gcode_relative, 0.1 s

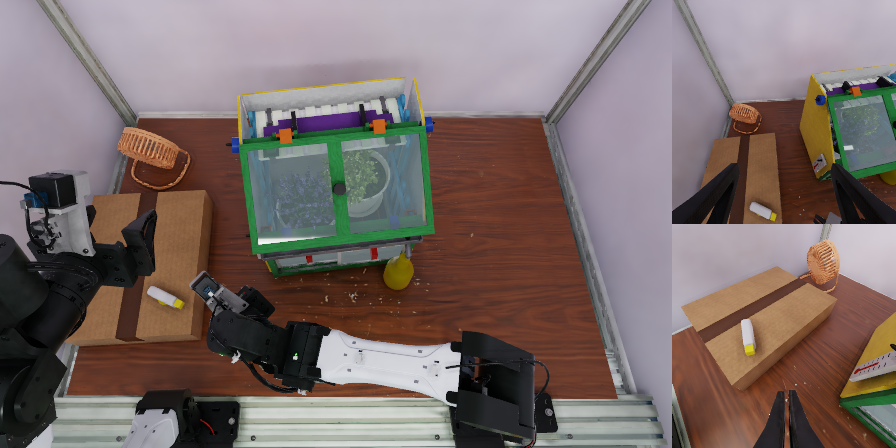R 196 218 167, 58 63 -51, 75 -66 3, 5. L 244 290 411, 91 -9 -40, -10 -99 -1, 79. Camera 9 11 875, 42 0 -91, -2 -100 -1

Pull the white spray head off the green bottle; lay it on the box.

T1 G91 G1 X3.5 Y-6.3 Z-9.4 A0.7 B-1.2 C-3.8 S0.0
T2 G91 G1 X0.0 Y0.0 Z0.0 A0.0 B0.0 C0.0 S80.4
